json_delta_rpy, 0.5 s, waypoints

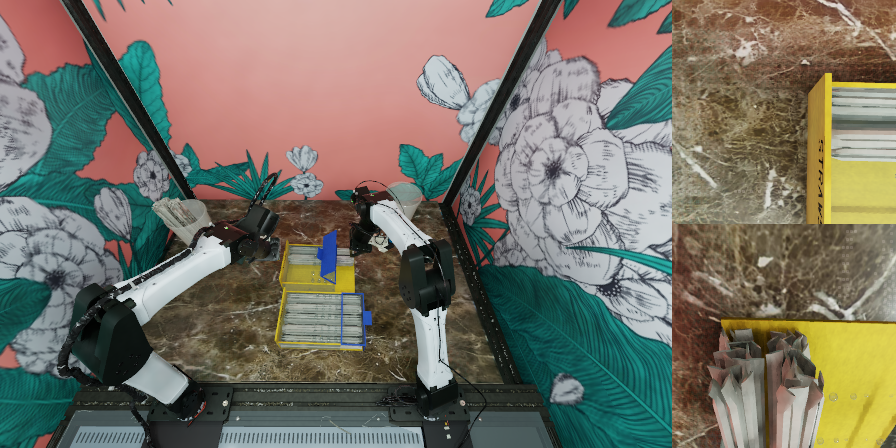R 416 -125 90, -1 26 -97, -100 2 1, 25. L 376 140 148, 49 -3 -87, -1 -100 3, 34. Camera -52 -61 799, 64 -1 -77, 0 -100 1

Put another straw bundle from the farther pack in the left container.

{"right": {"position": {"x": 0.1, "y": 0.0, "z": 0.0}, "grip": 0.28}, "left": {"position": {"x": -10.0, "y": -26.4, "z": -15.3}, "rotation": {"roll": 1.8, "pitch": 5.2, "yaw": -0.9}, "grip": 0.37}}
